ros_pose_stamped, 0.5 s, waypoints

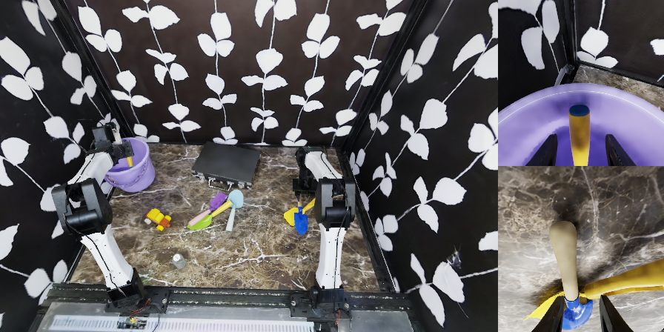R 389 -295 52, -16 -9 -98, -11 -99 11, 35. L 548 495 167, 73 24 -63, 32 -95 1, 47. Camera -124 -55 875, 64 0 -77, 2 -100 2
right_pose: {position: {x: 0.3889, y: -0.2954, z: 0.0521}, orientation: {x: 0.994, y: -0.060, z: -0.078, w: 0.050}}
right_gripper: {position: 0.0351}
left_pose: {position: {x: 0.5481, y: 0.4954, z: 0.1674}, orientation: {x: -0.891, y: -0.149, z: -0.423, w: 0.066}}
left_gripper: {position: 0.0472}

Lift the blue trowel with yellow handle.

right_pose: {position: {x: 0.3854, y: -0.2869, z: 0.0157}, orientation: {x: 0.995, y: -0.030, z: -0.091, w: 0.000}}
right_gripper: {position: 0.0342}
left_pose: {position: {x: 0.4982, y: 0.4357, z: 0.2458}, orientation: {x: -0.872, y: -0.116, z: -0.475, w: -0.031}}
left_gripper: {position: 0.0480}
